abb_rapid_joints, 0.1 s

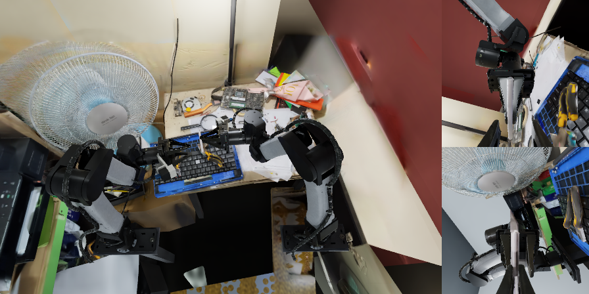R joints 31 117 51 59 -59 104, 313 49 130, 0 100 -7, -36 -6 -93, 7. L joints -10 100 20 77 71 71, 263 101 139, 15 -99 -2, -38 -4 -92, 33. Camera -122 -22 888, 47 1 -88, -1 -100 -2
T_ROB_R: MoveAbsJ [31.3,117.2,50.7,58.8,-58.6,104.2], vmax, fine, tool0;
T_ROB_R: g_MoveTo 7.1;
T_ROB_L: MoveAbsJ [-10.2,100.3,20.2,77.2,71.4,70.6], vmax, fine, tool0;
T_ROB_L: g_MoveTo 33.0;

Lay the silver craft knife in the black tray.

T_ROB_R: g_MoveTo 0.9;
T_ROB_L: MoveAbsJ [-10.9,101.5,21.1,79.4,69.1,69.7], vmax, fine, tool0;
T_ROB_L: g_MoveTo 33.3;
